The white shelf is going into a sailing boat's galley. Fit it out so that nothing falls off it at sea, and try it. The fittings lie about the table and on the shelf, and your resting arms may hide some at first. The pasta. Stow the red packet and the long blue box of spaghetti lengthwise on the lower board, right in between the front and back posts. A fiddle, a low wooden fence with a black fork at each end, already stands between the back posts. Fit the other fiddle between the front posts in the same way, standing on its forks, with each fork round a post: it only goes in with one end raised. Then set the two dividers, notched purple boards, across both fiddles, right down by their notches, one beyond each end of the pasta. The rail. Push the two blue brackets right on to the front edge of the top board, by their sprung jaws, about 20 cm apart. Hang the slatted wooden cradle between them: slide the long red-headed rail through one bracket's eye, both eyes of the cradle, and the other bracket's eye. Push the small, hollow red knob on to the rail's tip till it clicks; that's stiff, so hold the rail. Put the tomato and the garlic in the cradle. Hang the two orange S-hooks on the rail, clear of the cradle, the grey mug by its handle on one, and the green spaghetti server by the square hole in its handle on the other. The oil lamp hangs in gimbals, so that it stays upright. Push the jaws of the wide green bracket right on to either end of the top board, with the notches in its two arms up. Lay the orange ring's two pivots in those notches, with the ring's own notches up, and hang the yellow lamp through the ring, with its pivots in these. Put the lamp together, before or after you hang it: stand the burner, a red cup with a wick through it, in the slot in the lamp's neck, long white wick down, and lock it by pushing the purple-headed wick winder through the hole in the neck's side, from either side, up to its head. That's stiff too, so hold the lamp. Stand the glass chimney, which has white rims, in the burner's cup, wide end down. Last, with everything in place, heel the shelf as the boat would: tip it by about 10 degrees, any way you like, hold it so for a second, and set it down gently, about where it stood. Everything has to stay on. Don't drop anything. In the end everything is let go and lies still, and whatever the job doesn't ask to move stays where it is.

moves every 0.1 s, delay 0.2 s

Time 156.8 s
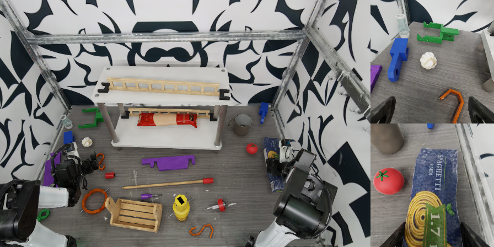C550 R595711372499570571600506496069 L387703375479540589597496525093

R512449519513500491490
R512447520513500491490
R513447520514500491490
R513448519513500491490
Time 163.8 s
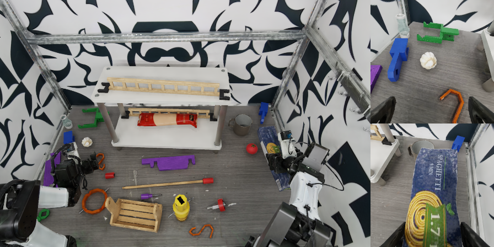C550 R584683364487562577598497519069 L387703375479540589597496525093

R444513462491479510490
R440514463490478510490
R438515465490478511490
R437517466489478511490
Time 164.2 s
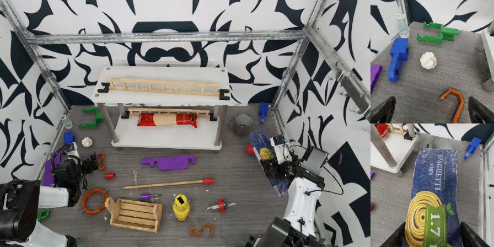C550 R574681357477564573594496533069 L387703375479540589597496525093

R437518467489478511490
R438518469489479510490
R438519471488480510490
R439519473488481510490
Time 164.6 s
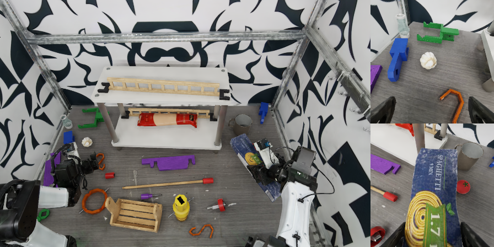C550 R558680352463565566585496552069 L387703375479540589597496525093

R441520476488482509490
R458520479487488508490
R461521483488490507490
R461521487488490505490
